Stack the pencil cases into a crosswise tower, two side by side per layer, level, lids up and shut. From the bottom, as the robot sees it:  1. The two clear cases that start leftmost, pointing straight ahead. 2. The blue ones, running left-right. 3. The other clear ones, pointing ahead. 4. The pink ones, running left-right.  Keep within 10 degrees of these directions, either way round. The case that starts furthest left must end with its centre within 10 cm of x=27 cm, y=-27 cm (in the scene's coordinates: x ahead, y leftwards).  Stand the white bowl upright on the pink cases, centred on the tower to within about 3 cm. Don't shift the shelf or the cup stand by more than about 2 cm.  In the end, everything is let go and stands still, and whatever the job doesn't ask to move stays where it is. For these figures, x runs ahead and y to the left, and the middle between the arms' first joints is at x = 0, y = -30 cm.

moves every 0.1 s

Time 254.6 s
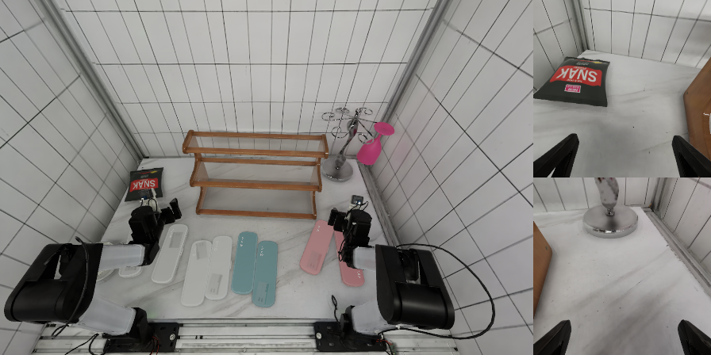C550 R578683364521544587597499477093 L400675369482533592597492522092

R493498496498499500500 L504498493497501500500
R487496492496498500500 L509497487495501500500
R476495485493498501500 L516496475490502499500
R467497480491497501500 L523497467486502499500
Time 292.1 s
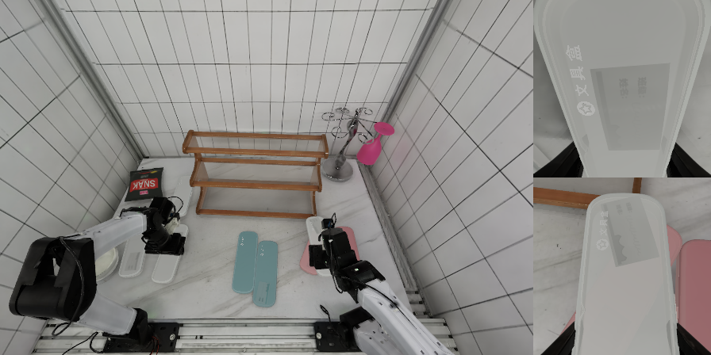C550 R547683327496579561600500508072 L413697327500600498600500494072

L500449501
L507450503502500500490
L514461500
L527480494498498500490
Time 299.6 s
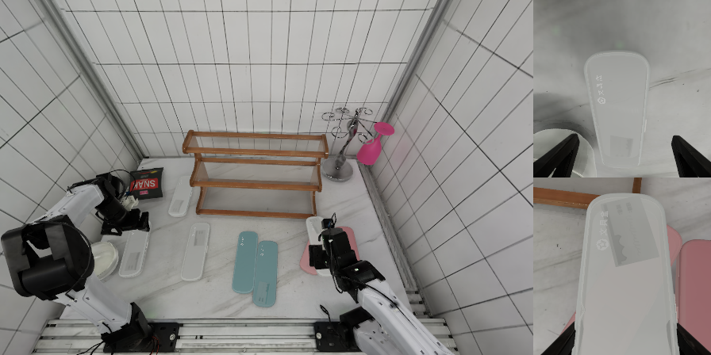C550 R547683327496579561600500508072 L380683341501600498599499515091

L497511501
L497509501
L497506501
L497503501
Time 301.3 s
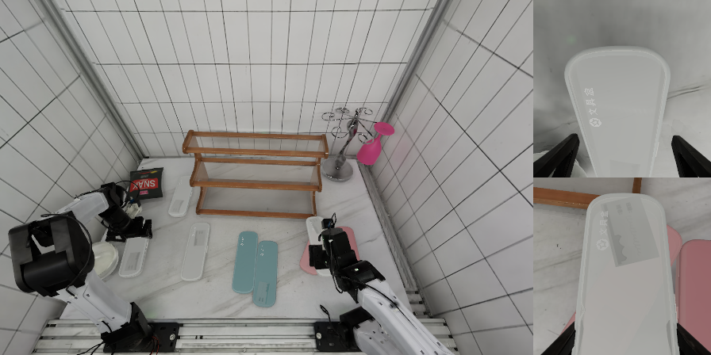C550 R547683327496579561600500508072 L379694339502600497599499514091

L497518505
L497513505
L498512504
L499510502
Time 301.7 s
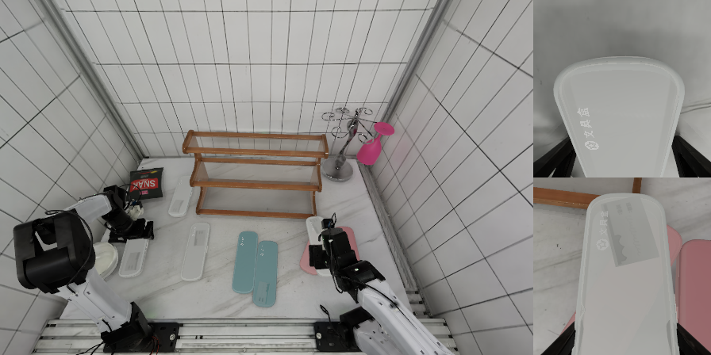C550 R547683327496579561600500508072 L378698340500600499599500513091

L499510500
L500511499
L500511499
L500511499500500499460
L500511499500500499460
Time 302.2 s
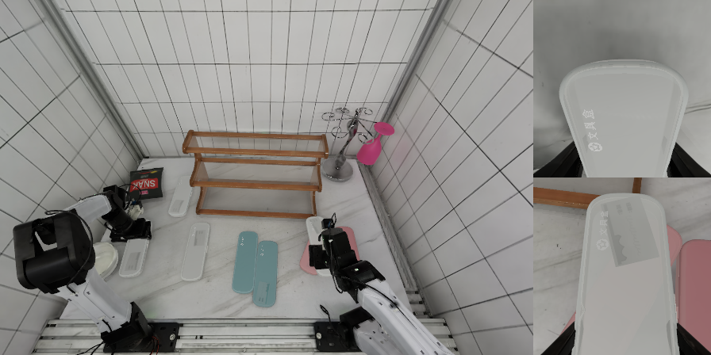C550 R547683327496579561600500508072 L378698340500600500599500513072

L500511498499500499460
L500511497499500500460
L500511497499500500460
L500511497
L507505499
L513499500
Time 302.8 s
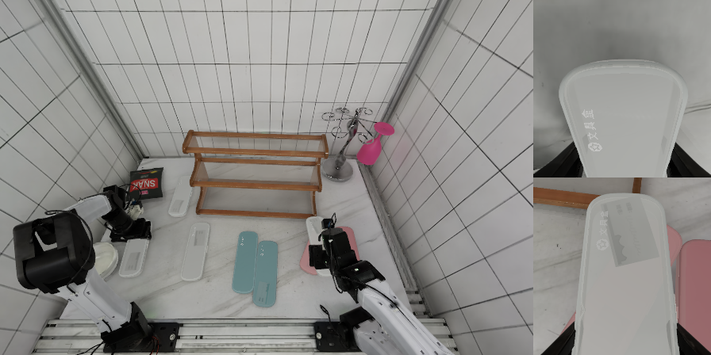C550 R547683327496579561600500508072 L378698340500600500599500513072

L521493501
L526488503
L522480501
L512473498
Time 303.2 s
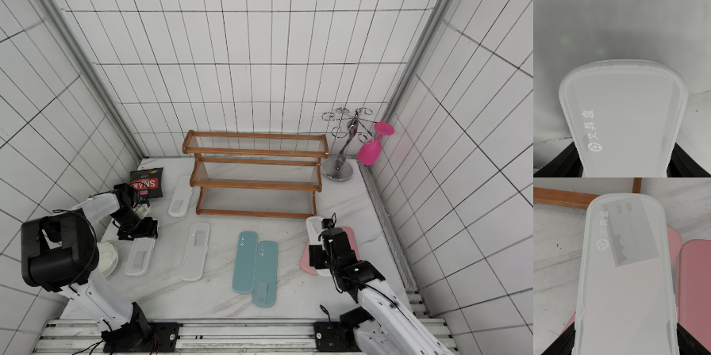C550 R547683327496579561600500508072 L384697341501600498599500510072

L504463499500496500490
L501454502502497500490
L508459502502498500490
L515467497
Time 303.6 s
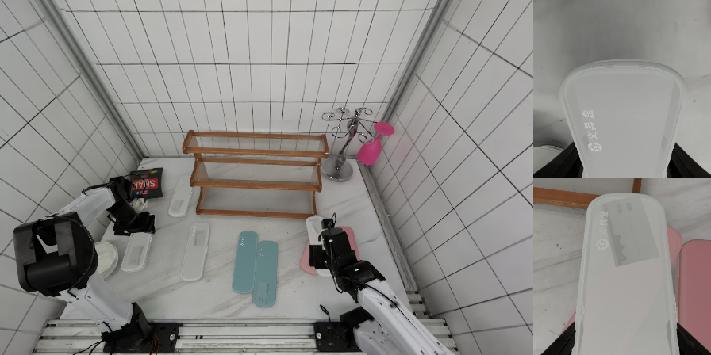C550 R547683327496579561600500508072 L385688342500600499599500511072

L530476494500499500490
L541480494500500500490
L537482496
L537486493501499500490
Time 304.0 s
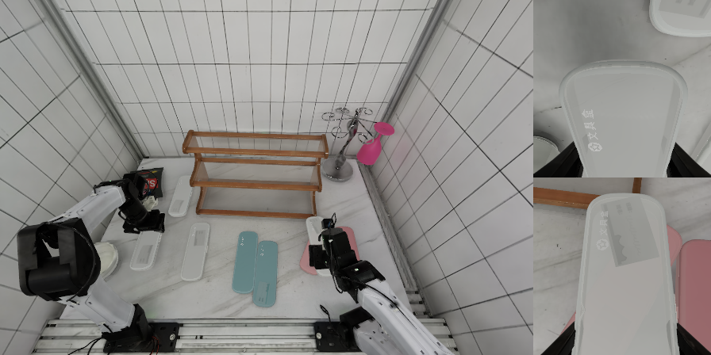C550 R547683327496579561600500508072 L396685342500600498600500507072

L538489492
L541489491500498500490
L545489493
L544489493501498500490
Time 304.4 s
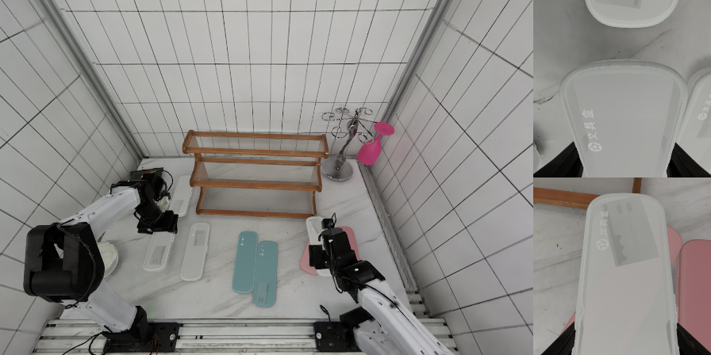C550 R547683327496579561600500508072 L409684341500600498600500504072

L542490492501497499490
L542491492501497499490
L543491493501497499490
L543491493501497499490
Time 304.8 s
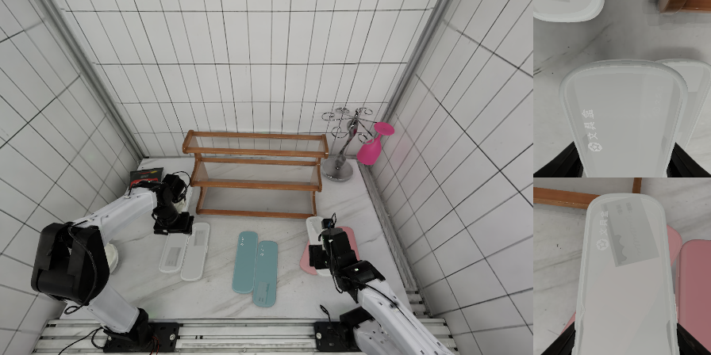C550 R547683327496579561600500508072 L423684339500600498600500501072

L544491494501497499490
L544492496501496499490
L543492498501496499490
L544495499500496499490
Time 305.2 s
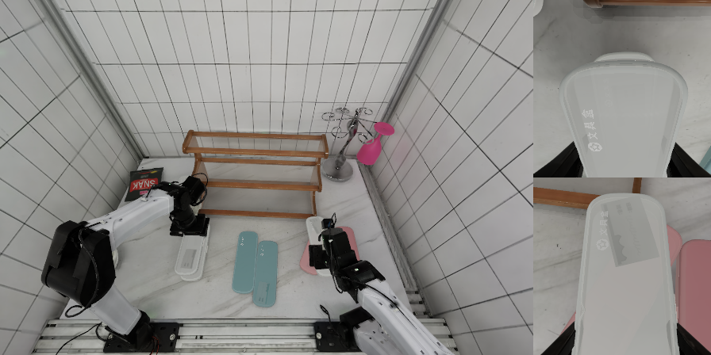C550 R547683327496579561600500508072 L437684338500600499600500499072

L545496498499496500490
L544497498499497500490
L530495498500496499490
L523498498500496499490
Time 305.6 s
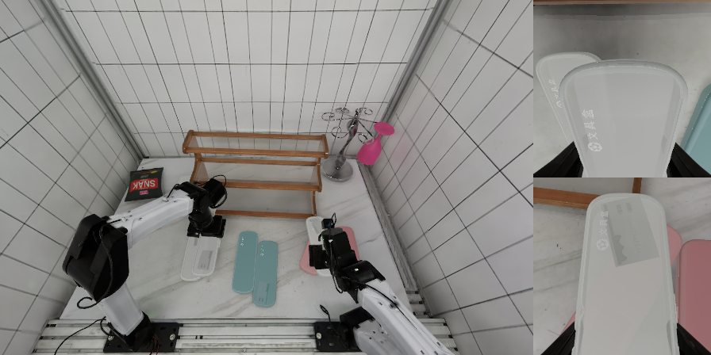C550 R547683327496579561600500508072 L449685337500600499600500497072

L520501498500496500490
L522503500500497500490
L523503500
L519499503502498499490
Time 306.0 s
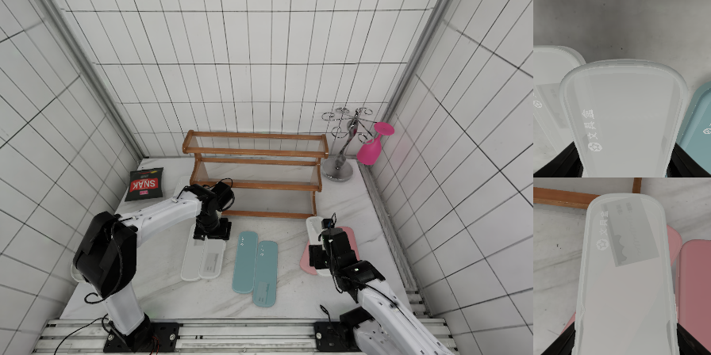C550 R547683327496579560600500508072 L454687336499600497600501498072

L513500504502497498490
L509501505502497498490
L507503504502497499490
L506505502
